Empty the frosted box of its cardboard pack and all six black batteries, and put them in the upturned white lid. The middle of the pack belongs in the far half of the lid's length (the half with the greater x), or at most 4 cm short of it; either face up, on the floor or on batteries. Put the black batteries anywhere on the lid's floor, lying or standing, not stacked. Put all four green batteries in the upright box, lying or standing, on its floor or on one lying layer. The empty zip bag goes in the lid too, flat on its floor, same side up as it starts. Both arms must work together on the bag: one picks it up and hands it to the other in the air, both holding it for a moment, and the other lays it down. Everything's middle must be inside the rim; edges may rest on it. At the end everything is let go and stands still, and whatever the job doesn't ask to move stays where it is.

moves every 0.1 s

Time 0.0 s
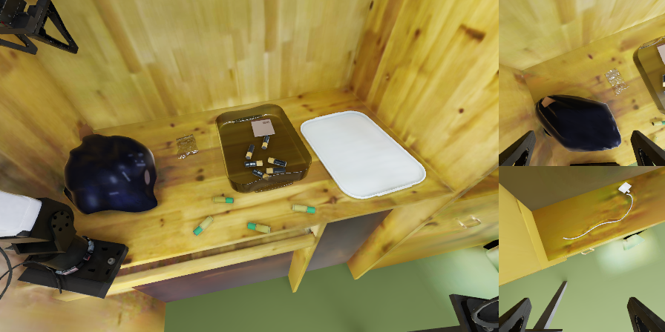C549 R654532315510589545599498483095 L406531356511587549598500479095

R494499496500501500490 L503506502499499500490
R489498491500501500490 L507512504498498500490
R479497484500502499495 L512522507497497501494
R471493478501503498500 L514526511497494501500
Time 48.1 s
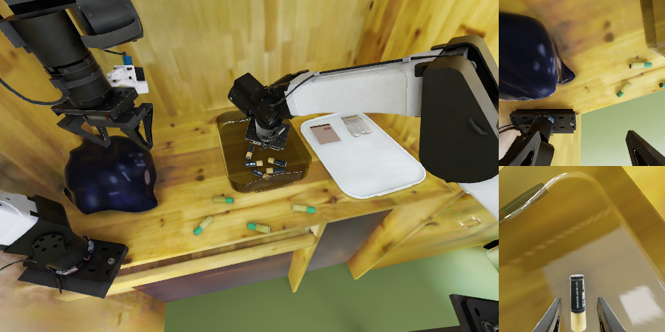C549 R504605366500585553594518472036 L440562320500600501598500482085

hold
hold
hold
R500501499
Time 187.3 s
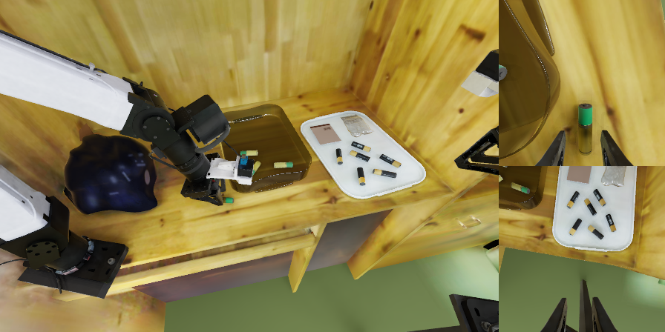C549 R575562303485588545594498534026 L475606318531595497488501401036

L496509499499499503500
L496509499499499503500
L496508499
L497505500
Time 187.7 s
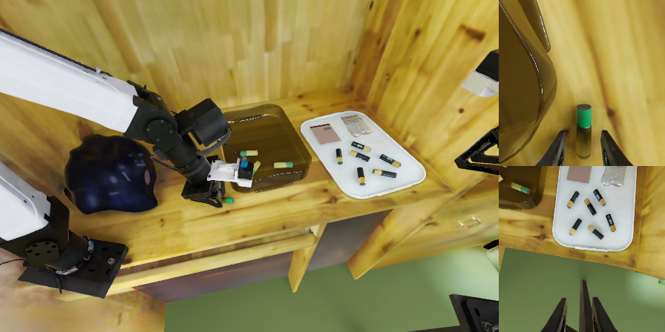C549 R575562303485588545594498534026 L475608317529596496489500401036

L498502501
hold
L499500501501500500471
L499500501501500500471
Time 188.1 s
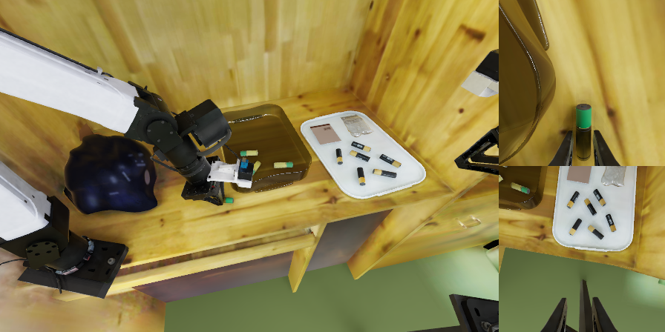C549 R575562303485588545594498534026 L474608317529596496489499401018

L499500501501500500486
L500500501501500500494
L500500501501500500494
L500500501501500500494
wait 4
L498493500
L496487500
L493475501
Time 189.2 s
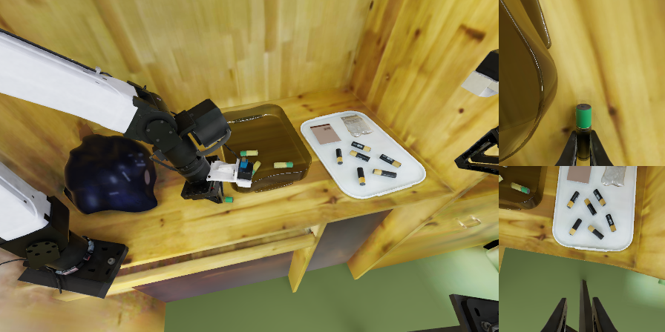C549 R575562303485588545594498534026 L474607317528596497489501401014

L490464501
L491454501
L492449504
L493448506
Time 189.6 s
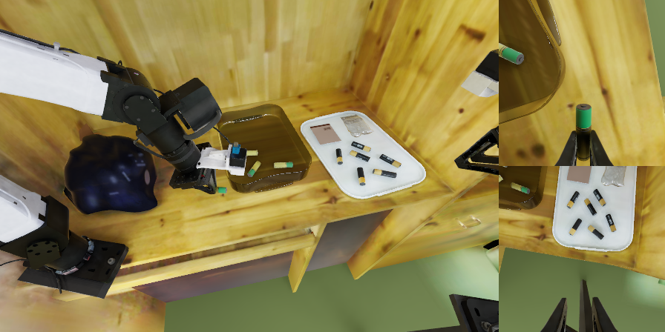C549 R575562303485588545594498534026 L472596318529596499490502401014

L492450506498500500490
L500456511
L507461516497500501490
L517471521497500501490
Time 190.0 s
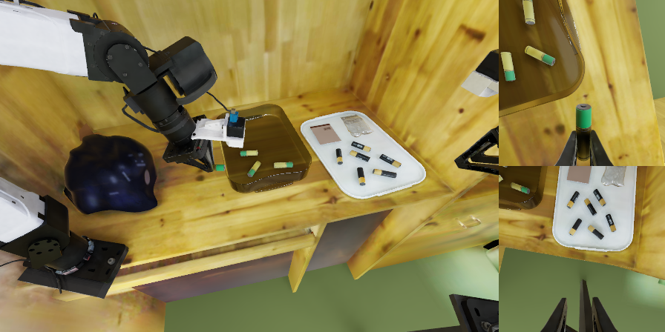C549 R575562303485588545594498534026 L473584323530596500491503400014

L521482524497499501490
L524491524496499501490
L526493526497499500490
L529493527498499499490
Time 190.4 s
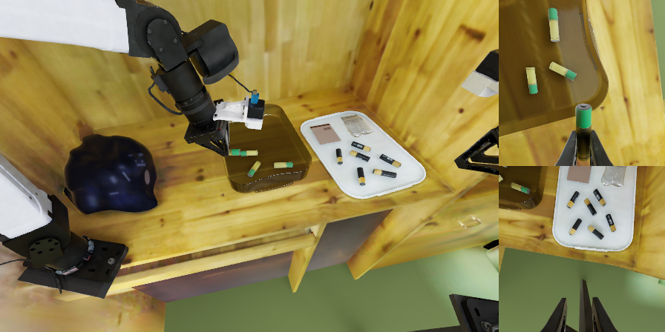C549 R575562303485588545594498534026 L482582333528596500494502400014

L530495528498499499490
L529497527498498499490
L529500527498498499490
L528503526498498499490
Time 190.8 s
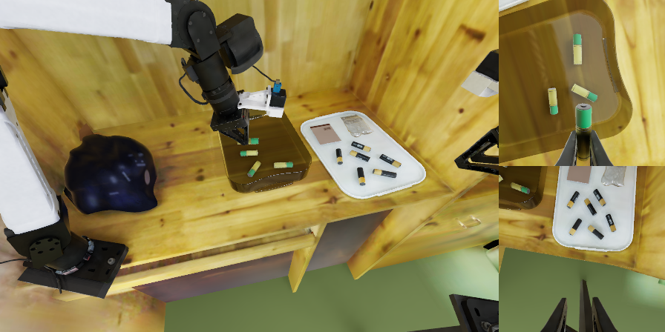C549 R575562303485588545594498534026 L493583342528596501495502400014

L529506526498497499490
L528512524498497499490
L527517521498497499490
L523523518498497500490
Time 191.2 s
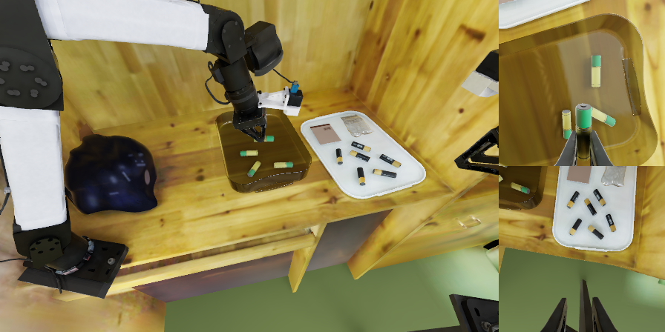C549 R575562303485588545594498534026 L501589348527596500497501400014

L523525516498497499490
L518516512
L516514509500499497490
L516511507501499497490
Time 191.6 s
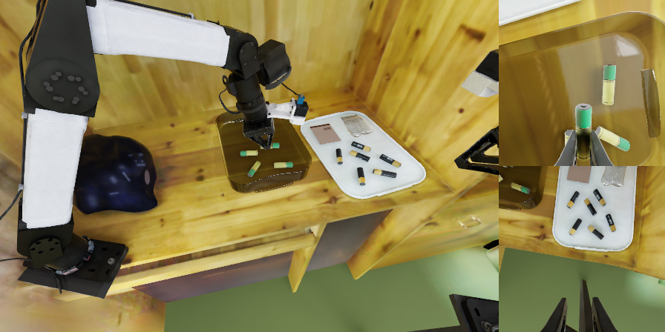C549 R575562303485588545594498534026 L505597351526597499499500400014

L516511508501499496490
L514514507
L513512506
L511510504
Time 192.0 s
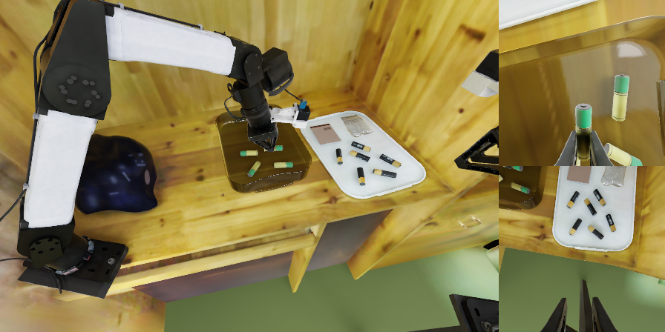C549 R575562303485588545594498534026 L507602353527596501500501400014

L510508503
L509508502
L508509501
L507509500
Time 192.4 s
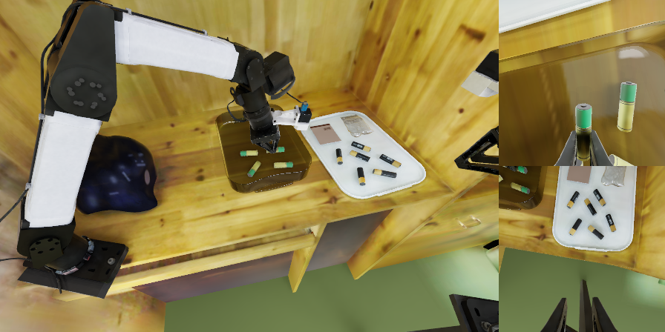C549 R575562303485588545594498534026 L509604354528596501500501400014

L507508500
L506507499
L505506499
L504505499
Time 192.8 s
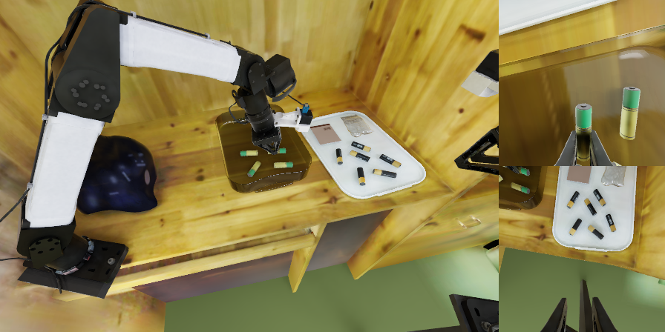C549 R575562303485588545594498534026 L509605354529596501500502400014

L503504499
L503504499
L502503499498501500515
L503500499499501500515
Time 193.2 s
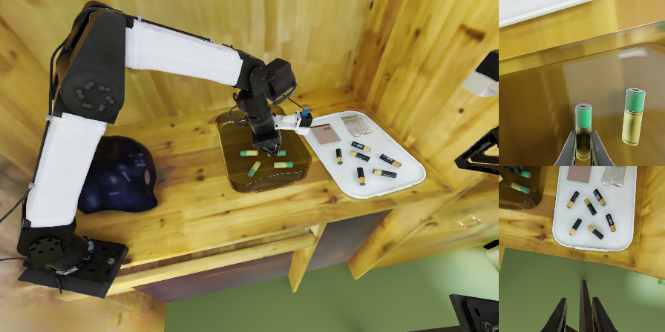C549 R575562303485588545594498534026 L509607354528596501500501400015

L504496500499501499512
L503494500
L501496499
L499500497
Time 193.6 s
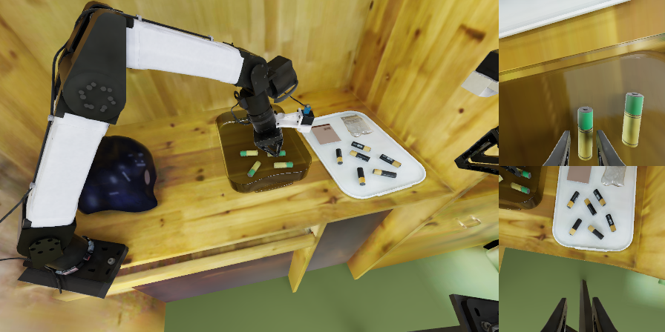C549 R575562303485588545594498534026 L510606354529596501500501400027

L498500498
hold
hold
hold
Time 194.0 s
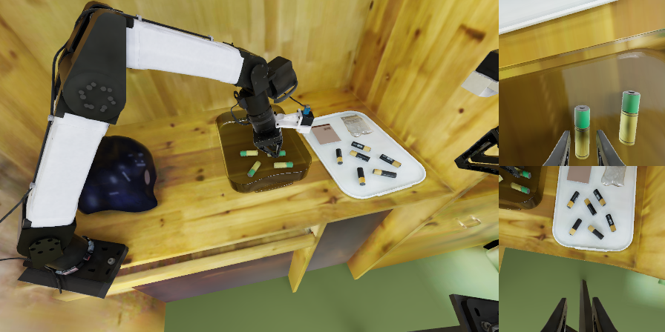C549 R575562303485588545594498534026 L510606353528596499500500400027

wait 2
L500494500
L499488500
L498478500
L497468501
L496460501
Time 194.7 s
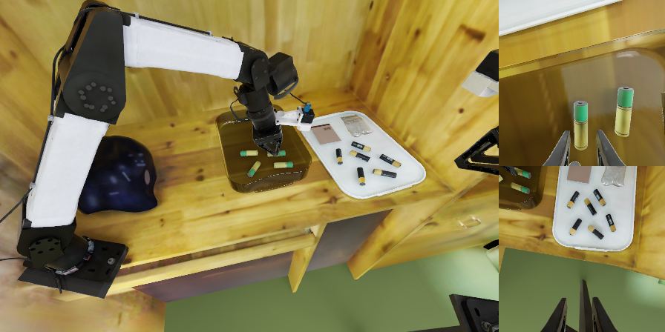C549 R575562303485588545594498534026 L510603353527596498499499400027

L495454500
L494452499
L494452499502500498500
L494458500502499498500
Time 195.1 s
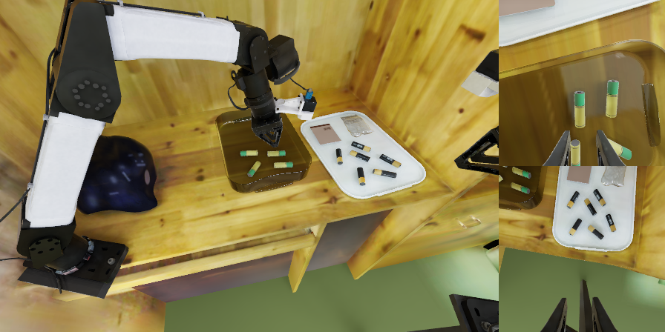C549 R575562303485588545594498534026 L509594353527596498498498400027

L494464500
L494473500
L495478501
L497480502502499497500
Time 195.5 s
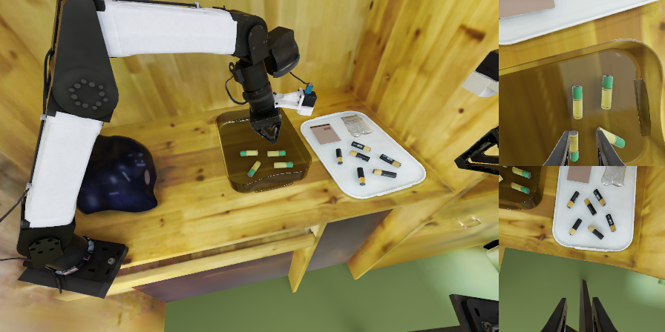C549 R575562303485588545594498534026 L508592352526597497498498400027

L498480503503499497500
L499479504503499496500
L499479504503499496500
L499482503503499497500
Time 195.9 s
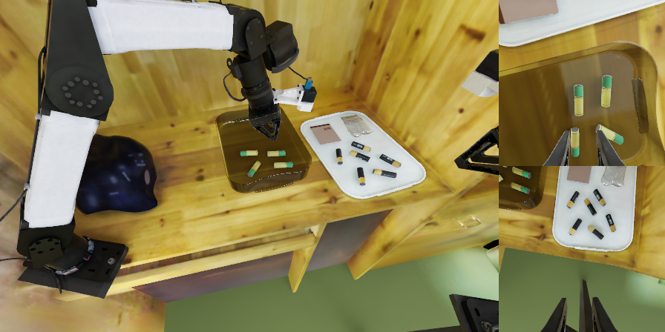C549 R575562303485588545594498534026 L508589352527596498499499400027

L499489502
hold
L499505500
L499506500
L499505500
L499505500
L499505500
L499505500
L499505500
L499505500
L499505500
L499505500
L499505500
L499505500
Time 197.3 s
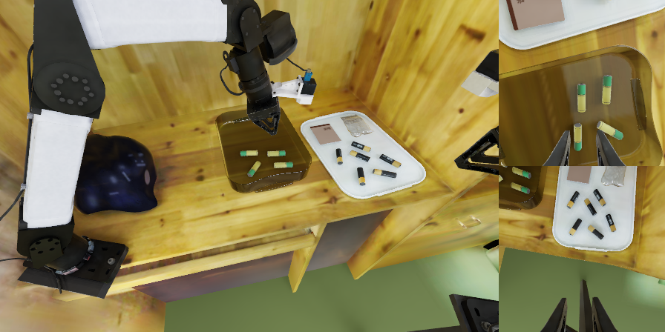C549 R575562303485588545594498534026 L508585353529596501499501400027

L499504500
L500504500
L500503500
L500503500
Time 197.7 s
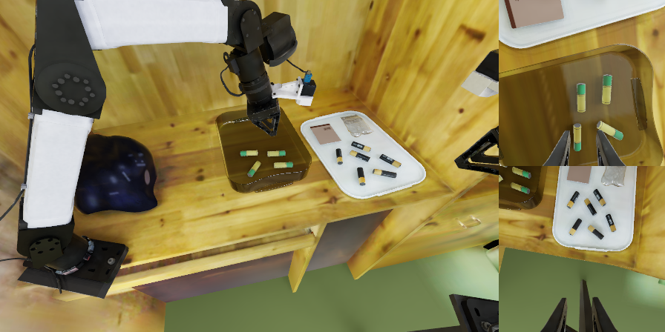C549 R575562303485588545594498534026 L508586353529596500499501400027

hold
hold
hold
hold
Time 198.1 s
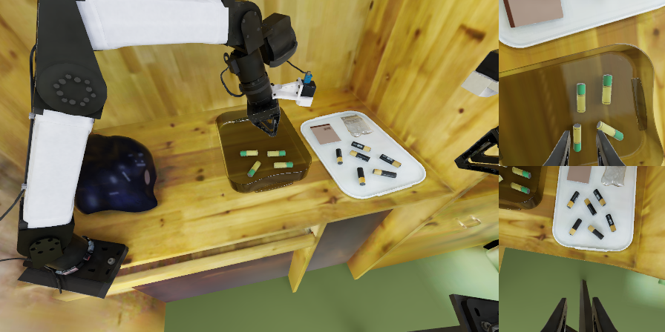C549 R575562303485588545594498534026 L508586353528596500499500400027

hold
hold
hold
hold
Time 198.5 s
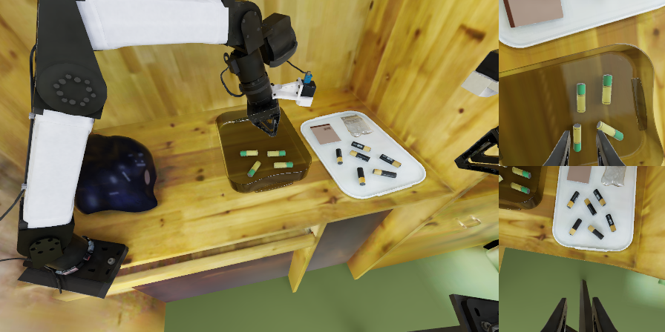C549 R575562303485588545594498534026 L508586353528596500499500400027

hold
hold
hold
hold
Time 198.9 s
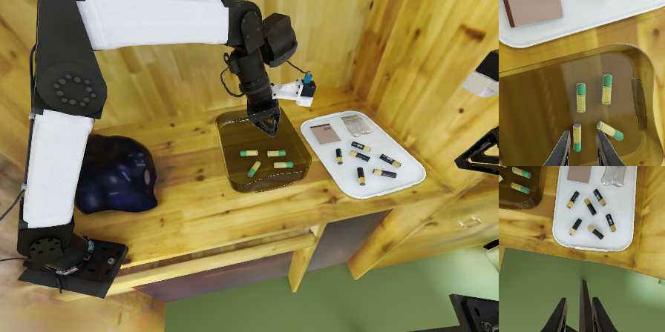C549 R575562303485588545594498534026 L508586353528596500499500400027

done
